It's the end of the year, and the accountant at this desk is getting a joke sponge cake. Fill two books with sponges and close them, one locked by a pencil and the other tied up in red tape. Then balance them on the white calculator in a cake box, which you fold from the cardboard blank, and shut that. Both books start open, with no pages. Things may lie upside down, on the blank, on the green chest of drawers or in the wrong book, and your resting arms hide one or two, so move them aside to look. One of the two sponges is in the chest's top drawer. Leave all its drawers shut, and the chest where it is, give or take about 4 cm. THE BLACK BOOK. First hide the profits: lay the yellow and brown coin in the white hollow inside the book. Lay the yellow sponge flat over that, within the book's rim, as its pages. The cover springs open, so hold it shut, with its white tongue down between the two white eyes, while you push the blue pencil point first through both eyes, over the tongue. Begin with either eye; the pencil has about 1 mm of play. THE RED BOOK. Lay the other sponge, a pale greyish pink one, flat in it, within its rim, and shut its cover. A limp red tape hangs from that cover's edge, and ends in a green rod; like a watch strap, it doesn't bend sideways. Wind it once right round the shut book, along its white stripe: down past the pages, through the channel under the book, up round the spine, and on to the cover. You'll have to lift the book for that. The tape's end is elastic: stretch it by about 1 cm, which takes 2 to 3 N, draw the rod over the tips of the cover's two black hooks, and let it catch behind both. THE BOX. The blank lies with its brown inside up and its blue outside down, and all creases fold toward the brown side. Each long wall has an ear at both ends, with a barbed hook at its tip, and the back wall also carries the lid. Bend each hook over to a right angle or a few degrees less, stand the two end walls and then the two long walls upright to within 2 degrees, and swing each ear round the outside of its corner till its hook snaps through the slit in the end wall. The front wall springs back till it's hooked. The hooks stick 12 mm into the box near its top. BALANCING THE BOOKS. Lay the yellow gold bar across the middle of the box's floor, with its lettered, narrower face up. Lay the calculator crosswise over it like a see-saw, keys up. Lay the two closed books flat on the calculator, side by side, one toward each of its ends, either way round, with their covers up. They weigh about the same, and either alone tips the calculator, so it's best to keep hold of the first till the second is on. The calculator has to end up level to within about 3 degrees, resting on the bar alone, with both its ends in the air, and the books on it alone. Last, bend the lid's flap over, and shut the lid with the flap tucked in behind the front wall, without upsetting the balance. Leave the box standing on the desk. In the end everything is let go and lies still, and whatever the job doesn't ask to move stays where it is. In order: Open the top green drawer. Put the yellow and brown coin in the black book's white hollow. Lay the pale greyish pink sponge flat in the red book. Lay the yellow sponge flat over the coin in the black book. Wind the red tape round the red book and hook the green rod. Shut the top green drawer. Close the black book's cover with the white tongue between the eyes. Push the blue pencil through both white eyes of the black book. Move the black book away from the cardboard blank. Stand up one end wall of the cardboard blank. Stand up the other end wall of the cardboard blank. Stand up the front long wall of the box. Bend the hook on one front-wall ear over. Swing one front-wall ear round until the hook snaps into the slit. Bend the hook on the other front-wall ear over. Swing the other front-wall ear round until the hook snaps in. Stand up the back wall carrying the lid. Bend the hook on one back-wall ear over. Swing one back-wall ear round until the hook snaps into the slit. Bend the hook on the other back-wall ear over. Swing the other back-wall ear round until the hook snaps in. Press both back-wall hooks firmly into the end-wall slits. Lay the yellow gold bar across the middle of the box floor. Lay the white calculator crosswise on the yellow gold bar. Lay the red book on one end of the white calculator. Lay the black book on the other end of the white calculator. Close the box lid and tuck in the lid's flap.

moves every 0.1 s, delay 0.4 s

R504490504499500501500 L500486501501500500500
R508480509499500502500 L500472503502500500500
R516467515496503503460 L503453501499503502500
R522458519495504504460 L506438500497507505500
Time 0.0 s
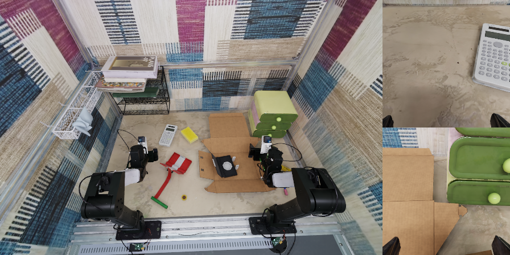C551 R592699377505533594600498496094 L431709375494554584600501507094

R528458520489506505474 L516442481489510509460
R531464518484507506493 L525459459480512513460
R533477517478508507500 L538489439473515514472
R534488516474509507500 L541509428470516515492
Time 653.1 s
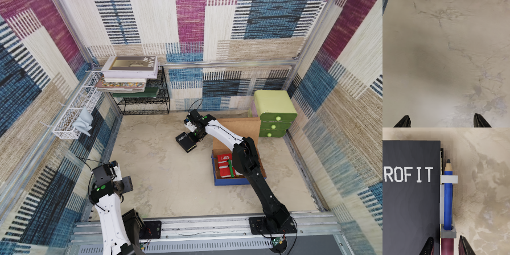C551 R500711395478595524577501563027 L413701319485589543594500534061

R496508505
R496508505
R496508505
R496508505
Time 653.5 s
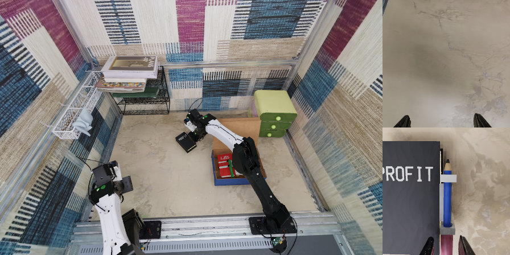C551 R500710395479595524577501563027 L413701319485589543594500534061

R496506505
R496502505
R496497505
R497496505
R497498504
R497498504
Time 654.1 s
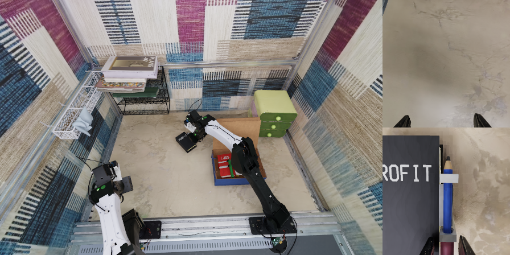C551 R500713395480595523577501563027 L413701319485589543594500534061

R497498504
R497498504
R497498504
R497498504
R497498504
R497498504
R497498503
R498498503
R499498502
R499498501
hold
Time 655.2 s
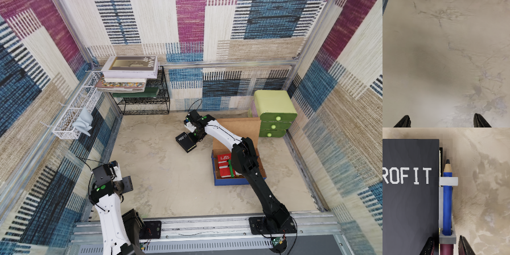C551 R500713395479595524577501563027 L413701319485589543594500534061

hold
R499501502
R498503502
R498503502
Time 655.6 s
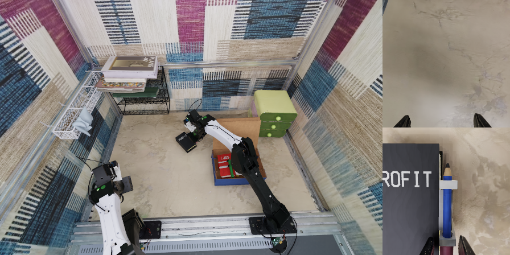C551 R499713396479595524577501563027 L413701319485589543594500534061

R499502502
hold
hold
hold
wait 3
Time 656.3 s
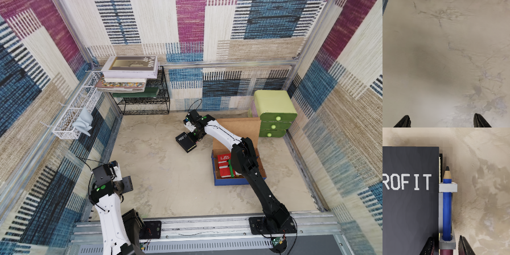C551 R499713396478594525577501563027 L413701319485589543594500534061

R500501500500500500474
R500501500500500500474
R500501500500500500486
R500501499500500500486
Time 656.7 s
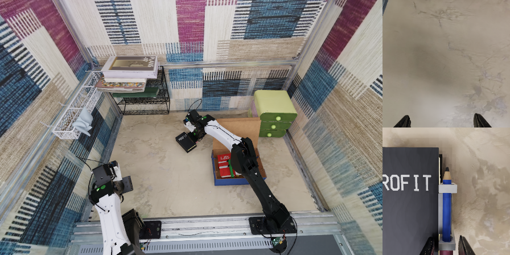C551 R499713396478594525577501563027 L413701319485589543594500534061

R500501499500500500486
hold
hold
hold
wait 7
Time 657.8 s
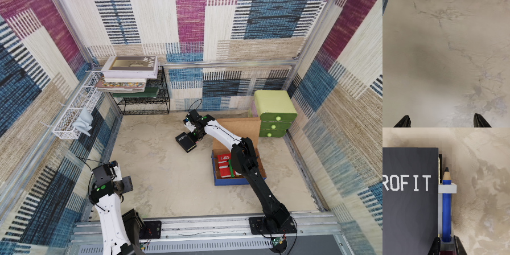C551 R499713396478594525577501563015 L413701319485589543594500534061

hold
R500486498
R500471495501500501490
R500463493
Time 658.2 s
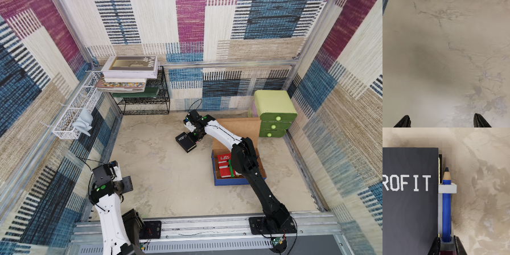C551 R499713396478594525577501563015 L413701319485589543594500534061

R499456494
R499457496503501502490
R497462498504501502490
R498476497
R498480498502501501490
R496482499502500502490
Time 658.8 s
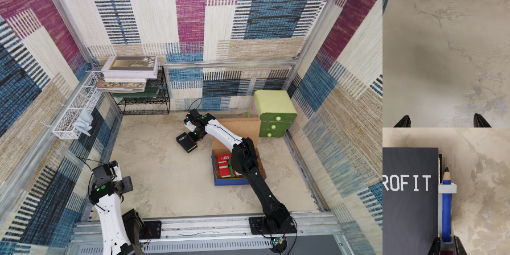C551 R500710395479595524577501563015 L413701319485589543594500534061

R496485499
R496486500
R496486500
R495484500
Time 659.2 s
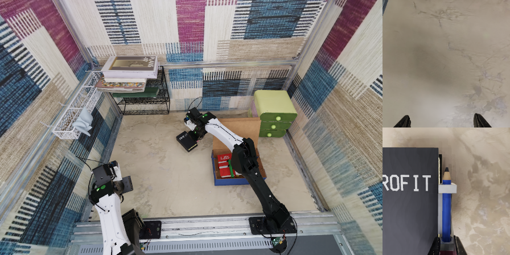C551 R501708395480595524577500563015 L413701319485589543594500534061

R495482501502500502490
R495482502502500502490
R495482501502500502490
R496486500
R497490498
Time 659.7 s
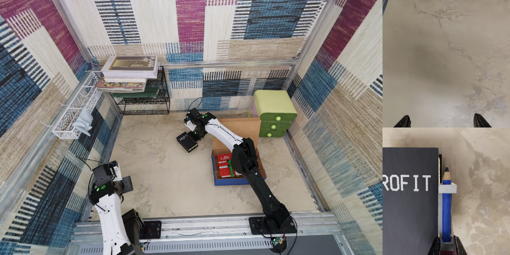C551 R501709395481595523577500563015 L413701319485589543594500534061

R497490499
R497489499
R497489499
R497489500
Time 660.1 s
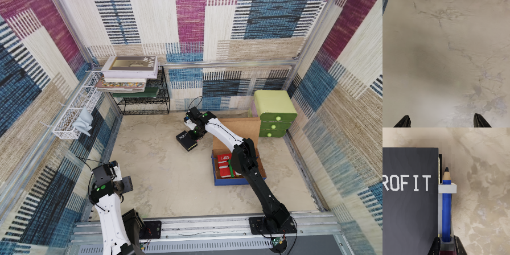C551 R500707395480595524577500563015 L413701319485589543594500534061

R496489500
R496489500
R496489500
R496488500
R496488500
R497489500
R497492498
R497492498
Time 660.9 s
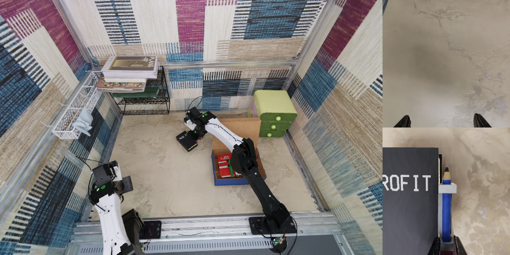C551 R500708395480595524578500563015 L413701319485589543594500534061

R498492499
R497492499
R497492499
R497492499
R497492499
R497493499
R497493499
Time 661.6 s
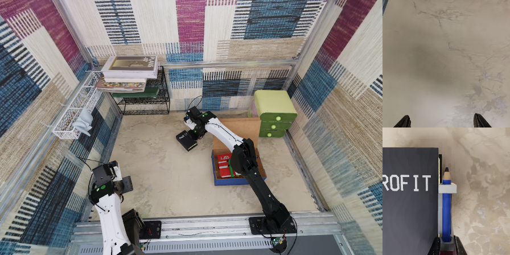C551 R500707395480595524578500563015 L413701319485589543594500534061

R497493499
R497483492503502502490
R497473485505503502490
R497462469505505503490
R493442463508506506490
R493432452509507507490
R493431447509509507490
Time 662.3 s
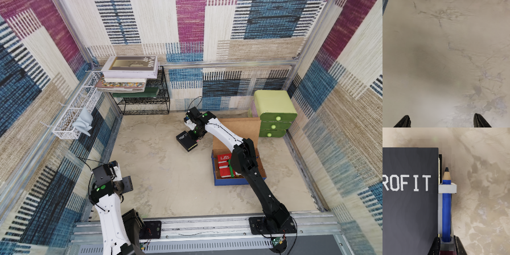C551 R501709394482596522578500563015 L413701319485589543594500534061

R501438442507511505490
R509445438504513503490
R524452441503515502490
R537457444502518502490
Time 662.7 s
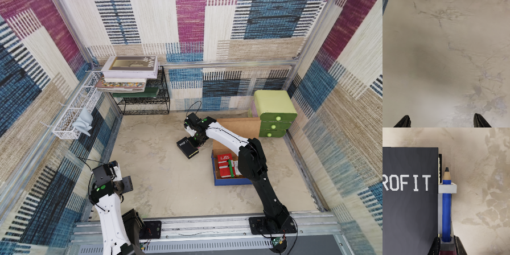C551 R502702378484596523580499560015 L413701319485589543594500534061

R555463455503521501490
R565467464504522501490
R572473472504523501490
R575477477504523501490
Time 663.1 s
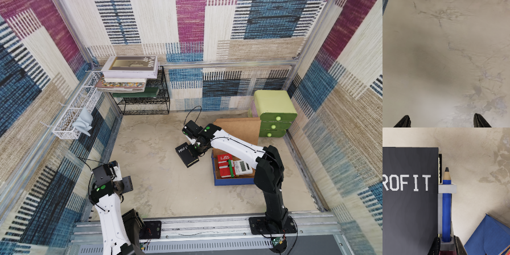C551 R504690358485596526584499553015 L413701319485589543594500534061

R576481481504522501490
R578484484504521500490
R575489487502516501490
R572493489501512501490
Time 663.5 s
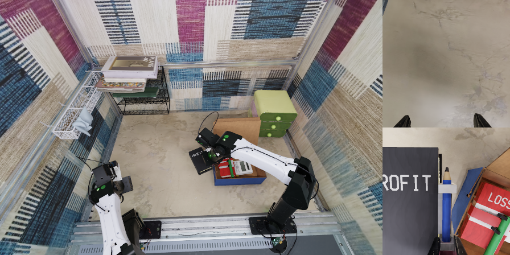C551 R523683344490596528593498537015 L413701319485589543594500534061

R570497498502509502490
R566498503503506503490
R556498506504503502490
R545497508505500502490
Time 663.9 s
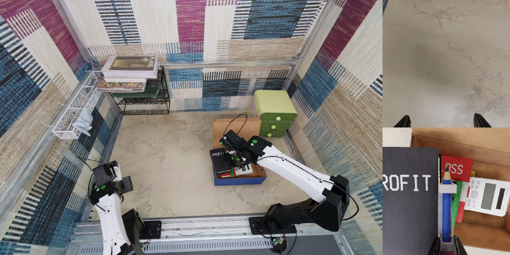C551 R547681340496595531599499517015 L413701319485589543594500534061

R528495507505497502490
R518494506505496502490
R507493504505495502490
R501492502505495502490
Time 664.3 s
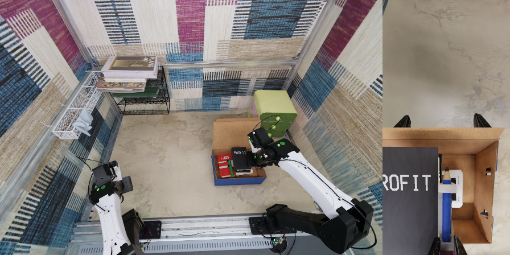C551 R571682341500595531600500501015 L413701319485589543594500534061

R498491501504497501490
R499490501503498500490
R500490501503499500490
R500490501503499500490
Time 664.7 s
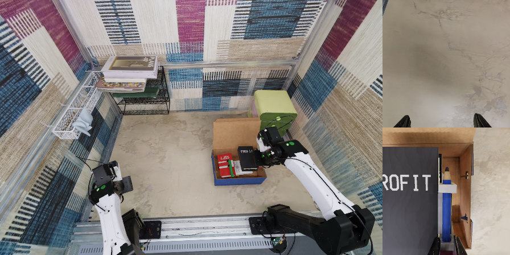C551 R578683343500595531600500501015 L413701319485589543594500534061

R500491501503499500490
R500491501503499500490
R500491501503499500490
R500491501503500500490
R500491501503499500490
R500491501503500500490
R500491501503500500490
R500491501503500500490
R500491501503500500490
R500491501503500500490
R500491501503500500490
R500492501
R500495500
hold
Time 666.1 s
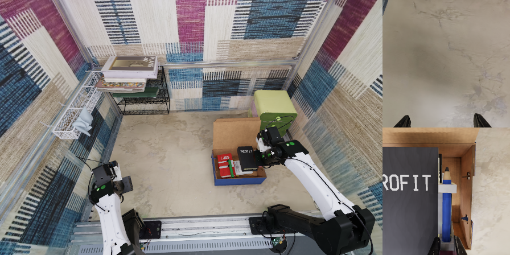C551 R578683343499595531600500502015 L413701319485589543594500534061

hold
hold
hold
hold
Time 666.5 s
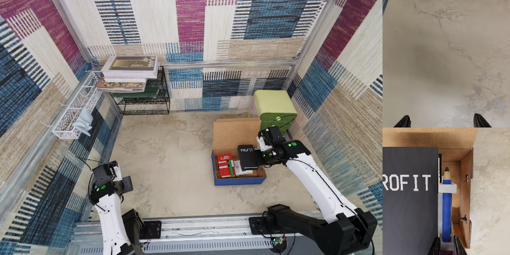C551 R578681343499594534600500502015 L413701319485589543594500534061

R499509500
R500518500501500500490
R500527500
R500531499
R499528502
R499524504503501501490
R499520505503501501490
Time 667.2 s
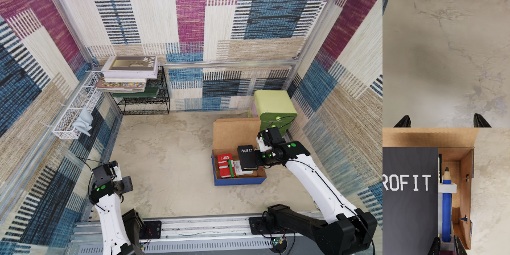C551 R578683343499594534600500503015 L413701319485589543594500534061

R499517504503501501490
R499514504
R500514503
R500514502
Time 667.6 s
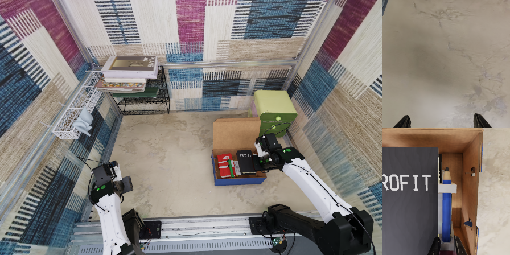C551 R578691341500595533600499503015 L413701319485589543594500534061

R500514502
R500513501
R500510501
R500508501
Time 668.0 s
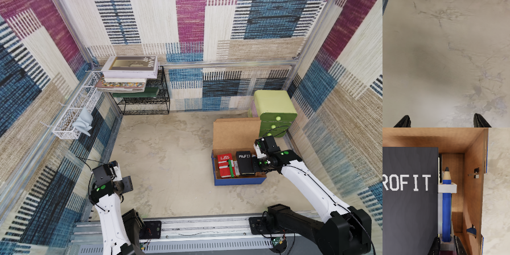C551 R578695342499594534600500503015 L413701319485589543594500534061

R500506500500501500490
R500505499498500500490
R500506499
R500506499
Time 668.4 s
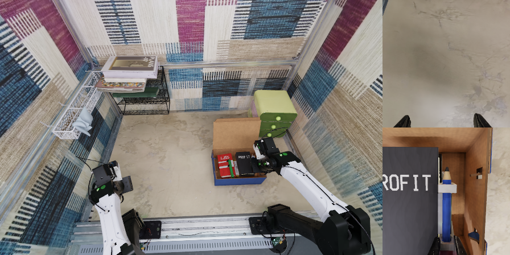C551 R578697342499594535600500503015 L413701319485589543594500534061

R500506499
R500506499
R500506499
R500505499
R500504499
R500502499
R500502499
R500502499
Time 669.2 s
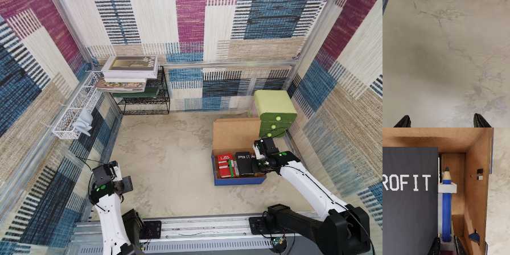C551 R578697342500594534600499503015 L413701319485589543594500534061

R500502499
R500502499
R500502499
R500502499
R499502499
R499502499
R500502499
R500506499
R500510500
R500513500
R500513501
R499511503
R499510503
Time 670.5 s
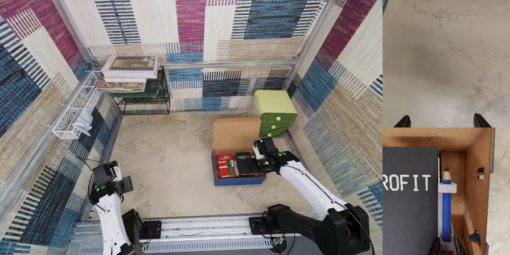C551 R578698342500594533600499503015 L413701319485589543594500534061

R499508503
R500509502
R500509502
R500509501
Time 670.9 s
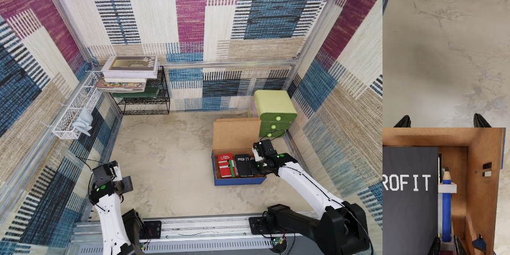C551 R578702342500594533600499503015 L413701319485589543594500534061

R499506501
R500505500
R500505499
R501505498
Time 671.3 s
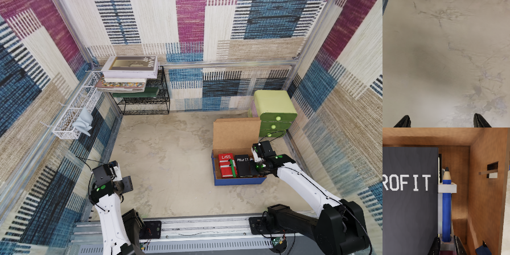C551 R578704342500594533600499503015 L413701319485589543594500534061

R500505498
R501505498
R501505498
R501505498
R501505498
R501505498
R501505498
R501505498
R501505498
R501503498499501500514
R500502497499501499510
R501501497499500499508
R501500498
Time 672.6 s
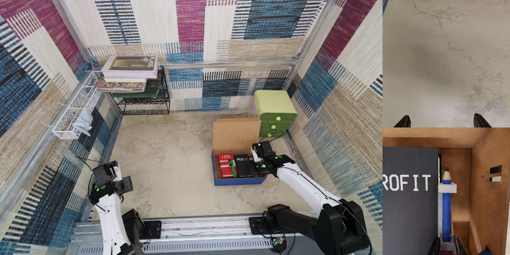C551 R577704343498594534600500503015 L413701319485589543594500534061

R501495498
R502490498
R502485498
R501480498
